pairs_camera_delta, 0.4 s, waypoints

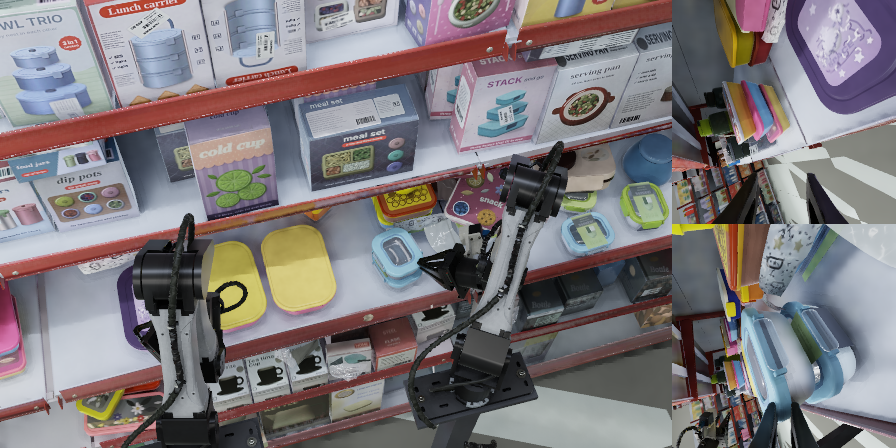R 178 82 1679, -78 -13 61, 39 66 64, 12. L -344 203 1511, -74 -7 67, 46 68 57, 35. Camera 1562, 0 -52 -85

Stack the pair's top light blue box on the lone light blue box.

R: position x=+2 y=-1 z=+2 rotation rx=+0.9 ry=+0.4 rz=+0.1 grip=-12 | L: grip=+1
